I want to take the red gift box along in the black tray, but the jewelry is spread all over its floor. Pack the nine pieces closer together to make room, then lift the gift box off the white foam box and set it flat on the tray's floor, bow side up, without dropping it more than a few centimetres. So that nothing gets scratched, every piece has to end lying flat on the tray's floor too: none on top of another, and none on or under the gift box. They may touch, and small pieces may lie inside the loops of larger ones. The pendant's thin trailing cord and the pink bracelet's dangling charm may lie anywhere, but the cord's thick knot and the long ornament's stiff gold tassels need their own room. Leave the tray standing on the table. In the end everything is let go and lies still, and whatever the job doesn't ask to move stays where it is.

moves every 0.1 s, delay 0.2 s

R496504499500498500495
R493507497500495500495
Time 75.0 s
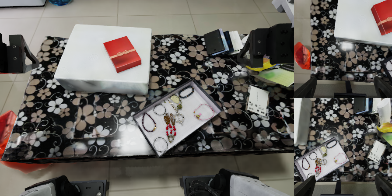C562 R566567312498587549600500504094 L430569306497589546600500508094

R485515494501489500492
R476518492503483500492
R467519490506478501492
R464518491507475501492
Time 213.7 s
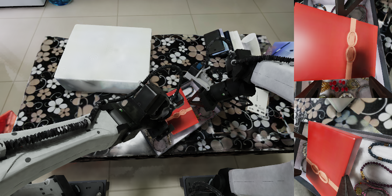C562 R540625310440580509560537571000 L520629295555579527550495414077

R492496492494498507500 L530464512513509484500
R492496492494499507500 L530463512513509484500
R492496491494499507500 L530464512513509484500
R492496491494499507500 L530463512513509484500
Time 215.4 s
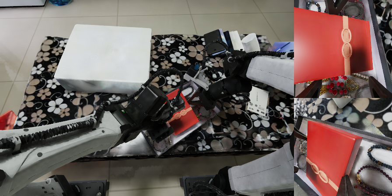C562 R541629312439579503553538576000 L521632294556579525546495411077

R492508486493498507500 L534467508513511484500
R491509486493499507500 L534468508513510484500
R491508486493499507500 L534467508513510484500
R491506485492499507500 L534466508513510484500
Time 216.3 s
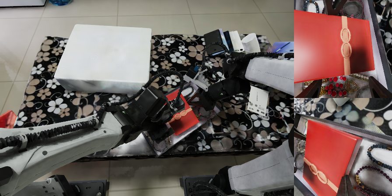C562 R541631312438579503552538577000 L521633294556579524545495411077

R491503486493499507500 L534464509513510484500
R491503486493499507500 L534464509513510484500
R491503486493499507500 L534464509513510484500
R491504484492499507500 L533467509512510484500
R491506483491499507500 L532470508512510485500
R491509483491498507500 L532472508512510485500
R491511483491498507500 L532474508512510485500
R491512484492498507500 L532475508512510485500
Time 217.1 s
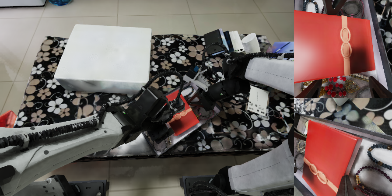C562 R541631312438579503552538577000 L521634293556579524545495411077

R492512485492498506500 L532475508512510485500
R492512486493497506500 L532475509512510485500
R492512486493497506500 L532476509512510485500
R492512486493497506500 L531476509512510485500
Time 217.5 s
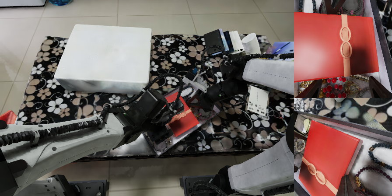C562 R541634311438579501551539576000 L521636293556579523544495411077

R492512486493497506500 L531476509512510485500
R493512486493498506500 L531474509512510485500
R493511486493498506500 L531474509512509485500
R493508486493498506500 L530472509512509485500
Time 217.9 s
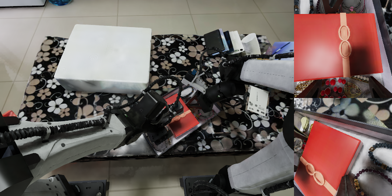C562 R541636312438578500550540577000 L521639293556579523544495410077

R492506486493498506500 L530471509512509485500
R492505485493498506500 L530471509511509486500
R492505485493499506500 L530471509511509486500
R492505485493499506500 L530471509511509486500
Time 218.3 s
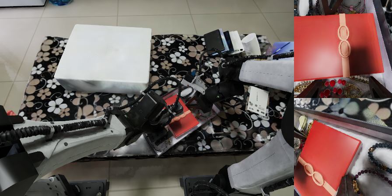C562 R541637312438578500549539577000 L521639293557579523543495410077

R492505485493499506500 L530471509511509486500
R492505485493499506500 L530471509511509486500
R492505485493499506500 L530471509511509486500
R492505485493499506500 L530471509511509486500
R492505485493499506500 L530471509511509486500
R496504490494499504500 L522479507508507490500
R500503494496500503500 L514487504505506494500
R503502498497500502500 L510491501504506495500
R506500501498500501500 L507496498502505497500
R509501503 L507490498503505496500
R511501504 L508484499505505494500
R513496504498500499500 L501484498503504496500
R516491502499500496500 L495483498502503497500
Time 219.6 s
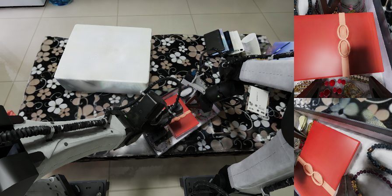C562 R541637312438578500549539578000 L521639293557579522543495410077

R515481501499500496500 L495467500503502497500
R514473500499500497500 L495455500504502497500
R517462502499500497533 L489450497503501498500
R519454503499500497533 L485448495
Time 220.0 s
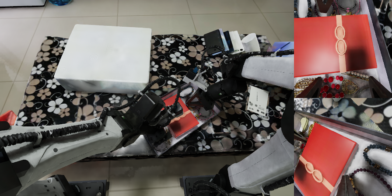C562 R543635314437578500548539578000 L520636291558578522542495409077

R523452504498500498536 L481449493501500500500
R525453503496500499518 L478451490499500501500
R521465498495500499510 L483464492
R515478493494499499500 L487475494
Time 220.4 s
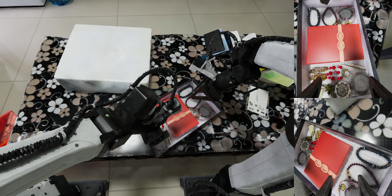C562 R546622318437578503549537579044 L516623289559577524543495410077

R510490488493499499500 L491484495499501502500
R510493491494499499500 L493484497
R511493496496500499500 L496480500
R512495497497500498500 L499478503503501498500
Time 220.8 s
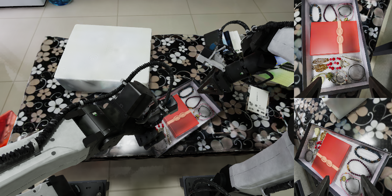C562 R549614319437577502548538579049 L512619286556580521544493410077

R511499497497500498500 L500479505504501497500
R510500496496500498500 L501480505504501497500
R510501497497500498500 L501481505504501497500
R510501497497500498500 L501481505504501497500
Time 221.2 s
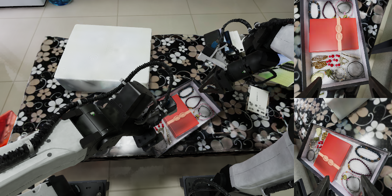C562 R549612319436577502548538579049 L511619285555581520544493410077

R510501497497500498500 L502480505504501497500
R510501497497500498500 L502480506504501497500
R510501497497500498500 L502480506505501497500
R510501497497500498500 L502480506505501496500
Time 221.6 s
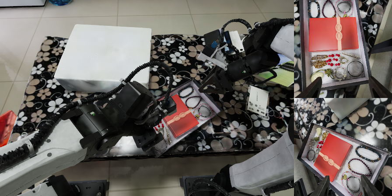C562 R549612319436577501548538579049 L511619285555581520544493410077

R510501497497501498500 L502480506505501496500
R509502498497501498500 L502480506505501496500
R506503498497500498500 L502481506505501497500
R505504498497499498500 L502481506504501497500
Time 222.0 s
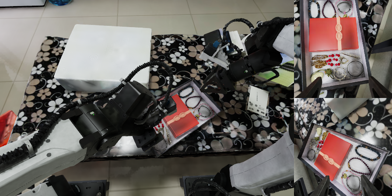C562 R550612319436577502548538579049 L511619285555581520544493410077

R505504498497499498500 L502481506504501497500
R505505498497499498500 L502481506504501497500
R505504498498500498500 L502481506505501496500
R505504498498500498500 L502481506505501496500
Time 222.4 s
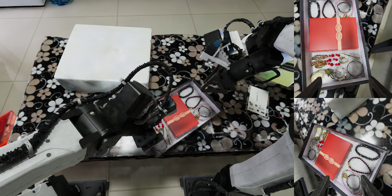C562 R550611318436577501548539579049 L511619285555581520544493410077

R505504498498500498500 L502483505504501497500
R505504499498500498500 L503485504504502497500
R505504499498500498500 L502486504503501498500
R505504498498500498500 L502487504503501498500
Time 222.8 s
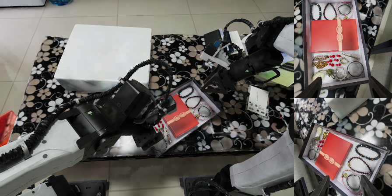C562 R550611318436577501548539579049 L511617286556580521544493410077

R505504498498500498500 L502488504503501498500
R505504498498500498500 L502488504503501498500
R505504499498500498500 L502489504503501498500
R505504498498500498500 L502489503503501498500
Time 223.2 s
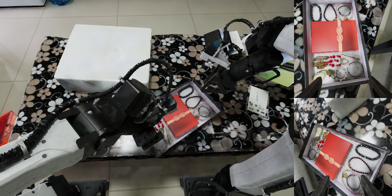C562 R550611318436577501548539579049 L511617286556580521544493410077

R504504498498500498500 L502489504503501498500
R504504498498500498500 L502489503503501498500
R504504498498500498500 L502488504503501498500
R504504498498500498500 L502489504503501498500
R504504499498500498500 L501489504503501498500
R504504498498500498500 L502489503503501498500
R503504499 L502489504503501498500
R503503499 L501489504503501498500
R503503499 L502489504503501498500
R502503499 L502489503503501498500
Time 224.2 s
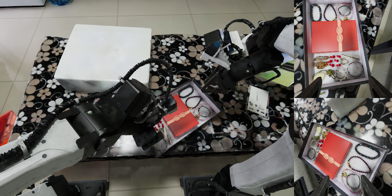C562 R551612318437577501548539578049 L511617286556580521544493410077

R502503499 L501489504503501498500
R502503499 L501489504503501498500
R502503499 L502489504503501498500
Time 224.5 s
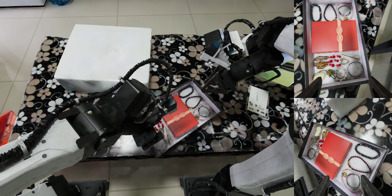C562 R551612318437577501548539578049 L511617286556580521544494410077

done
